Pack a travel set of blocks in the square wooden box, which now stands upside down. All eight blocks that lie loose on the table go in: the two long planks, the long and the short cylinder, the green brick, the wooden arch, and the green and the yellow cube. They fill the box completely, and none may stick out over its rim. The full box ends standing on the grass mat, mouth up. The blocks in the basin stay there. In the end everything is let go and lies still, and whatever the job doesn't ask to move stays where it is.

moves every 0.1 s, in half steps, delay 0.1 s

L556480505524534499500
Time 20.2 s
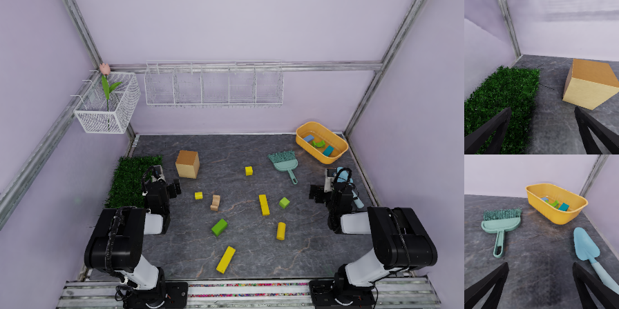C550 R592706380507543590600493496092 L424699381476533591597503524092

L613460507547568497500
L623500514538572497500
L611528528528564498500
L571504527524542499500
L542474521524524499500
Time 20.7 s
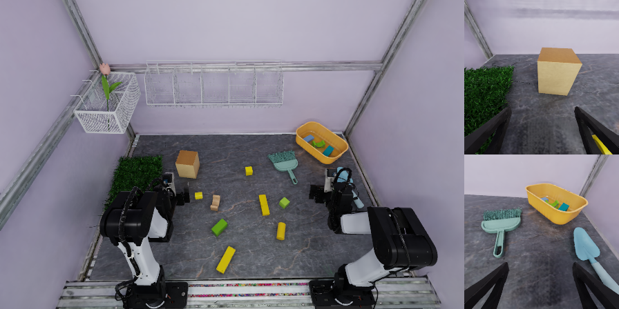C550 R592706380507543590600493496092 L439712381506530595600498494092

L525440521528514501500
L516446518524508502500
L514460515518506502500
L511468512514506500500
L508474509511504500500
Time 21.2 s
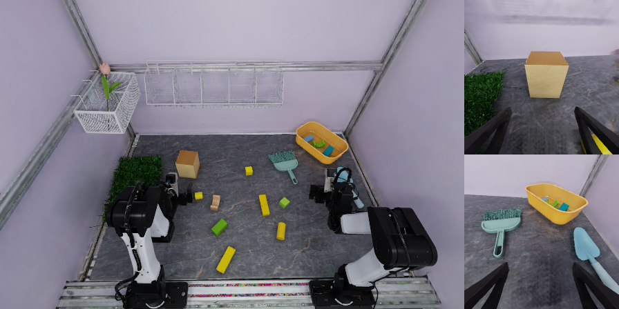C550 R592706380507543590600493496092 L442706384511520597599499489092

L504486504506502500500
L501494501
hold
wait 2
L501504516
L503510530
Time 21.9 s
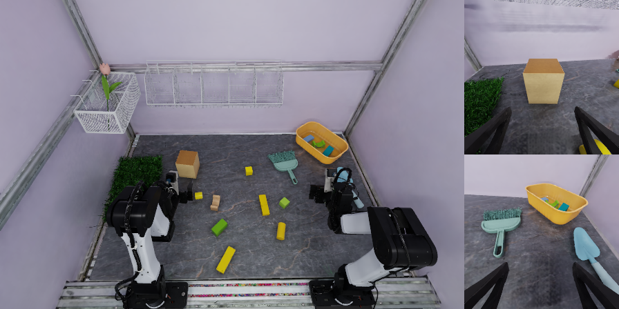C550 R592706380507543590600493496092 L442704385512517598599500488092

L506516541
L507534540493498501500
L506540538491498503500
L504540537491496503500
L498538524490496501500
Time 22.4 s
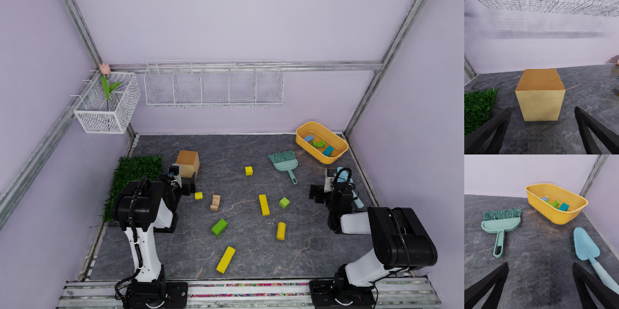C550 R592706380507543590600493496092 L445702394514512598599501485092

L494538508487496501500
L493536498487496501500
L492536497487496501500
L492532497489496502500
L492532497490496501500
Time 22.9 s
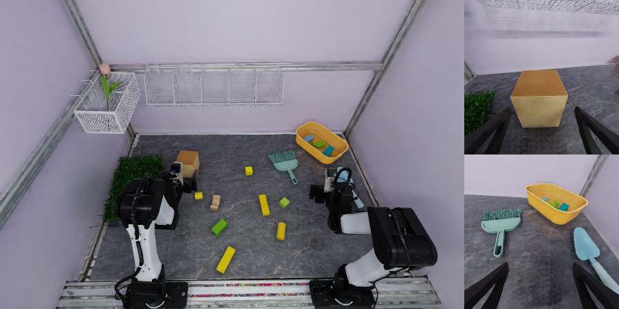C550 R592706380507543590600493496092 L446703396514513598599501485092

L492530497490496501500
L494522497493496501500
L496510498
hold
hold
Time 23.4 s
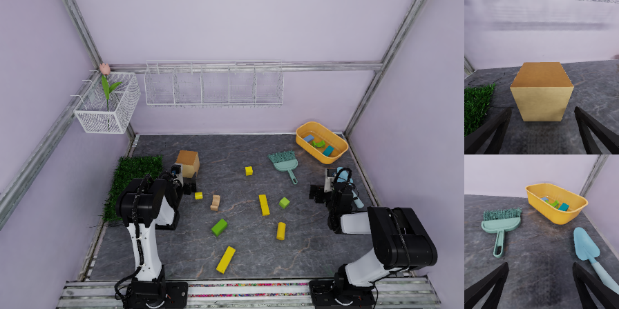C550 R592706380507543590600493496092 L445706395512517598599501488092

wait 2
L501504507
L501506516499500499500
L503508524
L503506527
L505506531
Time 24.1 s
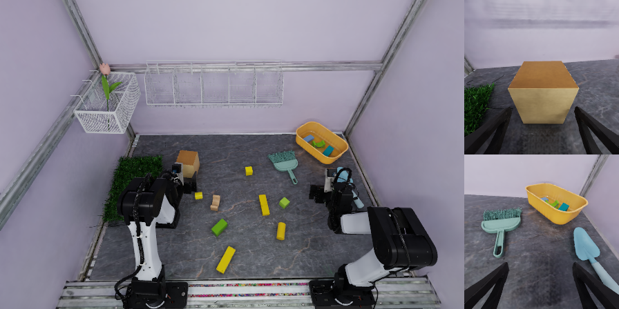C550 R592706380507543590600493496092 L445708398512517598599501488092

L506508536
L507502540
L508500541
L508500526
L504504513
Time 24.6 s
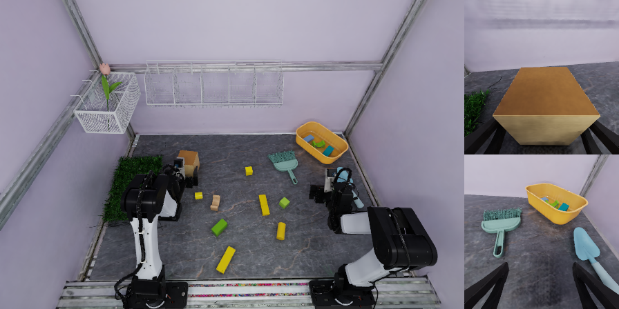C550 R592706380507543590600493496092 L445708406512516598599501488092

L503506503
L501504501
L501502501
hold
hold
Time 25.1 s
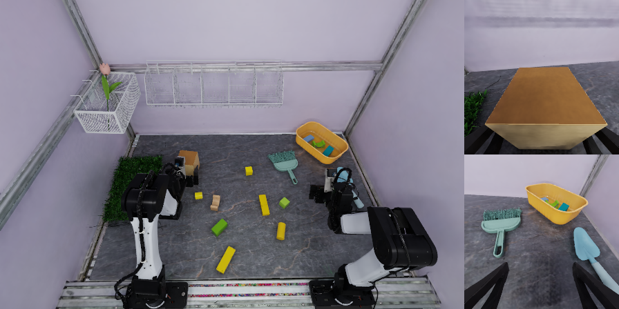C550 R592706380507543590600493496092 L446708406512518598599501488092

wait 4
L501500501501500499473
L501500501501500499473
L500514497496500501485
L500526494489500502487
L499496493484498501487
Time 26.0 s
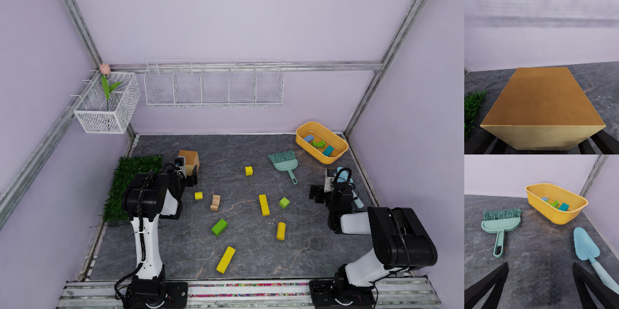C550 R592706380507543590600493496092 L446709406512517598599501488080

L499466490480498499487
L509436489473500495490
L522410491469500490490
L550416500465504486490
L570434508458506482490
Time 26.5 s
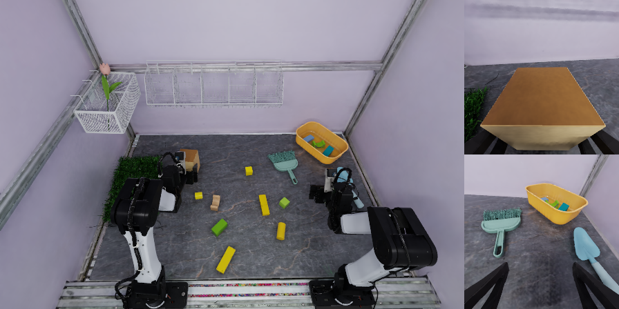C550 R592706380507543590600493496092 L449698406513531594599496488080

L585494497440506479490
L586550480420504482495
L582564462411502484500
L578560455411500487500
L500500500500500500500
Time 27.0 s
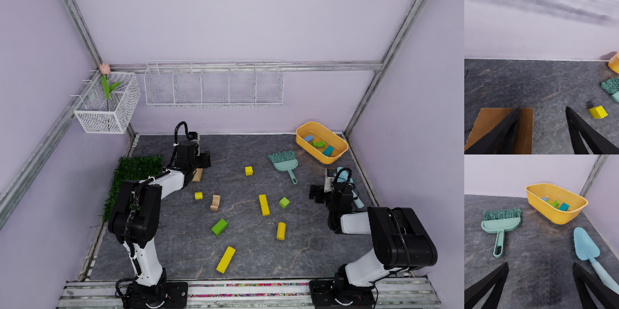C550 R592706380507543590600493496092 L468693410523557579597479487066

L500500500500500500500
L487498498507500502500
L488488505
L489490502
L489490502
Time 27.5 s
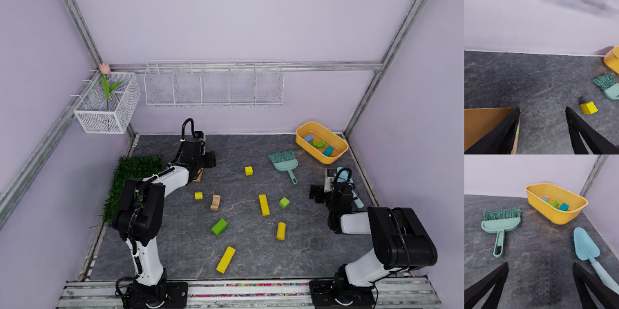C550 R592706380507543590600493496092 L471694409525558578596479485066

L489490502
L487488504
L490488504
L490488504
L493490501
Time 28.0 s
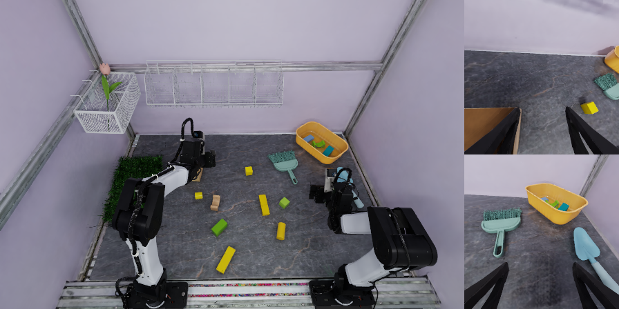C550 R592706380507543590600493496092 L470694409524558578597479486066

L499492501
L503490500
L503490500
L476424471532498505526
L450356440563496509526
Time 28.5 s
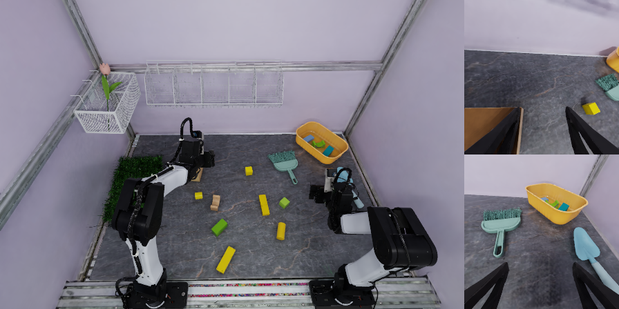C550 R592706380507543590600493496092 L469693409523557579597479486076

L427360404577492513515
L420380400582492514500
L429446413572492515500
L440496422560492515500
L451532436548494513500
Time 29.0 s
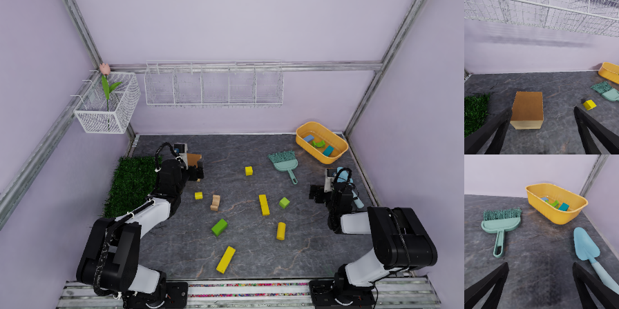C550 R592706380507543590600493496092 L454680388516525595599492486090

L457544442541494511500
L467580465522496509500
L477618481505498509500
L489576491504502507500
L496520493511502503500
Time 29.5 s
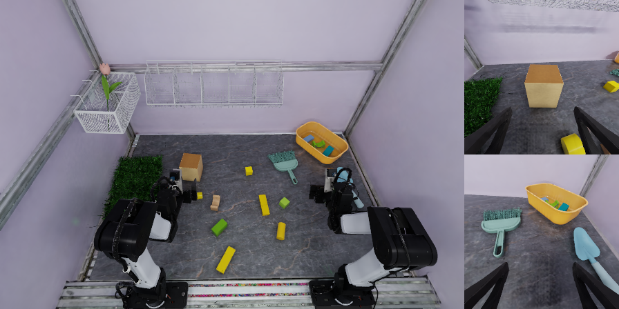C550 R592706380507543590600493496092 L446706380509526596600499490090

L502466496520504501500
L504468496517504501500
L506486492508504500500
L505494490504504502500
L505500490
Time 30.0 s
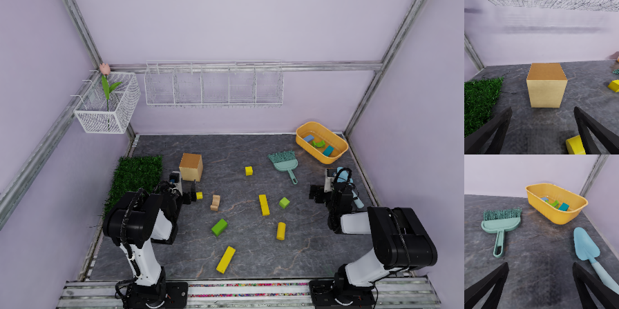C550 R592706380507543590600493496092 L446701381510518598600500490090

L504504493
L502502496
hold
L501504499
hold
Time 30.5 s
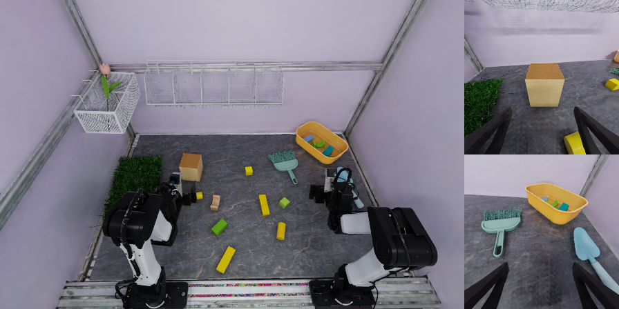C550 R592706380507543590600493496092 L447701380511518598599501489090

hold
L504508513
L507514529
L510518543
L510522551
L511520550
L515520549
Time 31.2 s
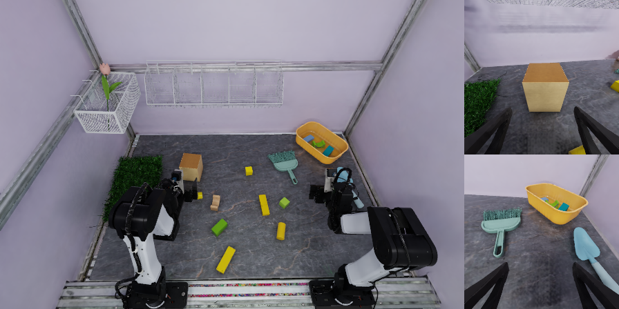C550 R592706380507543590600493496092 L447704387511518598599501489090

L513512534
L508508520
L504508507
L503510506
L503510506
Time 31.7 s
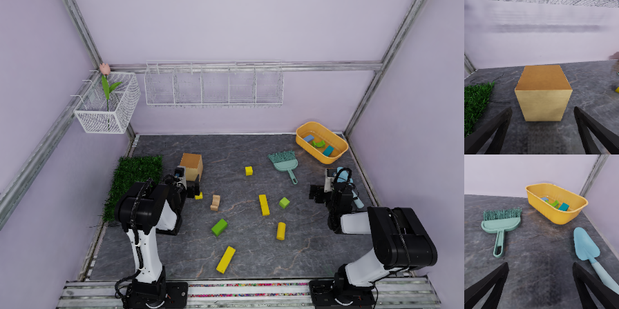C550 R592706380507543590600493496092 L449704390512517598599501488090

L503510506
L501508504
L500506503
L499504501
L500504500
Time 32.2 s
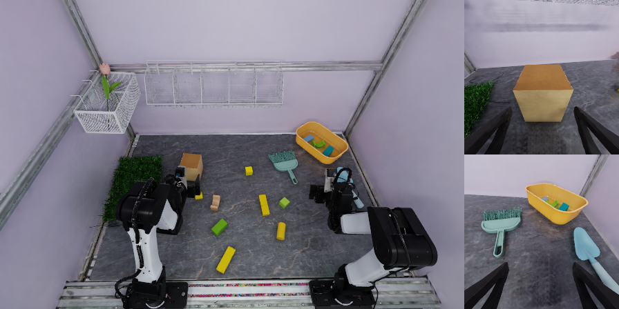C550 R592706380507543590600493496092 L449705391511517598599501489090

L500504500
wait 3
L501506507
L504508516
L503510521499500501500
L503510524
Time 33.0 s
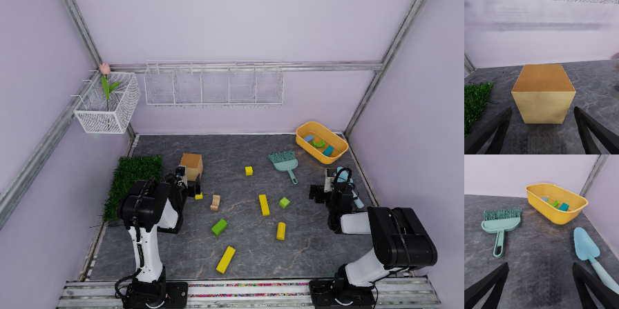C550 R592706380507543590600493496092 L449706393511518598599501489090

L505510528
L504510534
L506508536
L504504537
L502504523
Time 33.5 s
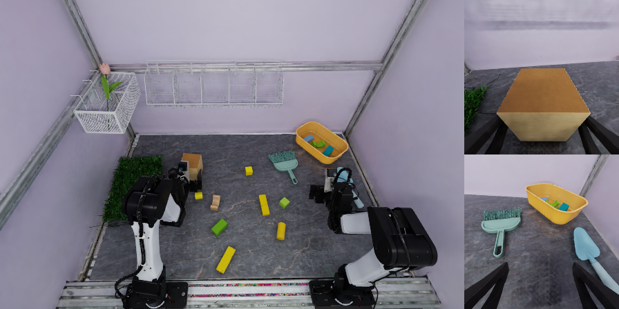C550 R592706380507543590600493496092 L450706400511517598599501489090

L501506510
L500510500
L499510499
L499508499
hold
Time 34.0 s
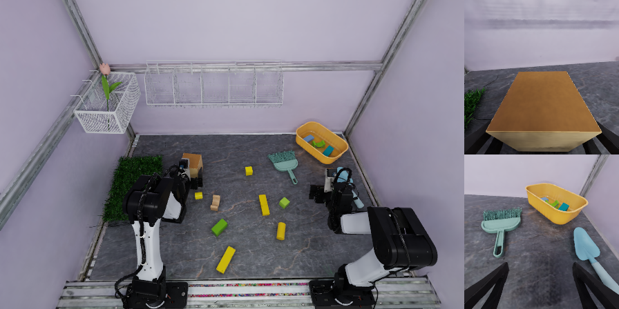C550 R592706380507543590600493496092 L450707402511518598599501489090

hold
hold
hold
L500500500501498501475
L500500500503498500475
L500512497496500501485
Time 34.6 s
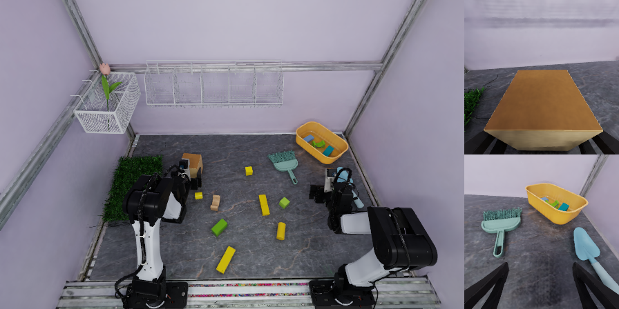C550 R592706380507543590600493496092 L450707402510518598599501489080

L499526493489500502487
L499498490484500501487
L498470489479500501487
L509438489472500496490
L520412492471500492490
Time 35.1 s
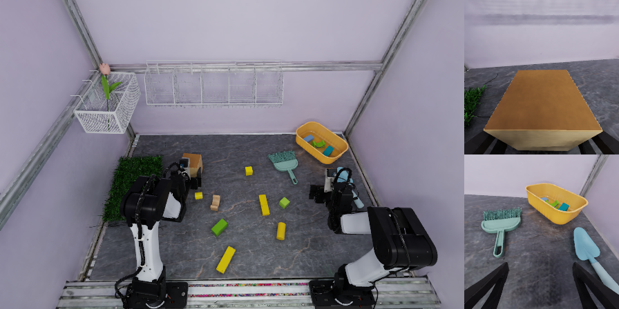C550 R592706380507543590600493496092 L450706400510527596599501489080

L545416504467502485490
L567436514460506483490
L578484507444506481490
L579524494431504482490
L576530479426502482490
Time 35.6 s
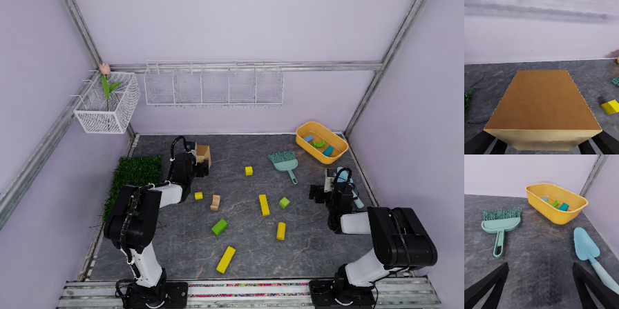C550 R592706380507543590600493496092 L463695404516549586599490487080

L576528473424500483490
L575524452420496487490
L576518435420494490490
L571512412418492494490
L564510399415490497490
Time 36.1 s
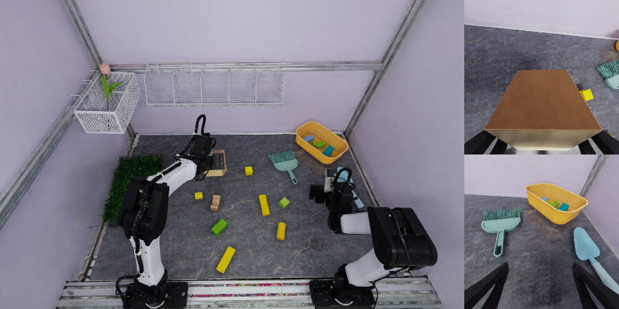C550 R592706380507543590600493496092 L480697400521579557598479493080

L554510384415486503490
L545508373415482508490
L536506357417480514490
L529502350419480518490
L522502351424480521490
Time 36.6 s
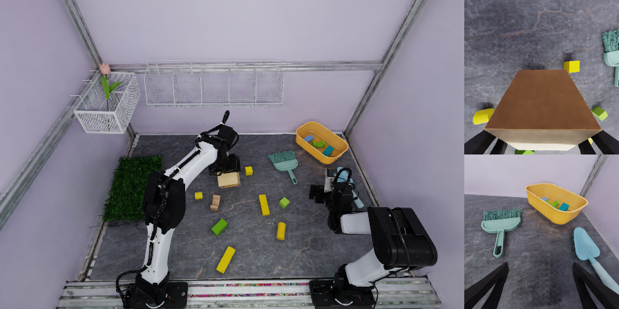C550 R592706380507543590600493496092 L494698384515597519598484508080

L516502356431482523490
L514510380444484522490
L513514403454488518490
L508528438468490513490
L503540465478492509490
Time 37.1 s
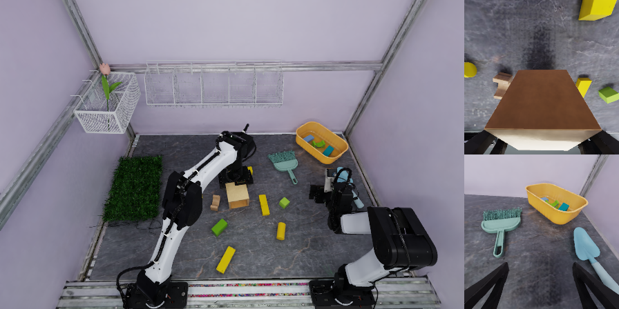C550 R592706380507543590600493496092 L502702367505599491599497515080

L492538477484492507490
L491534481488494505490
L488528478488496505490
L487524477488496505490
L488516478490496504490
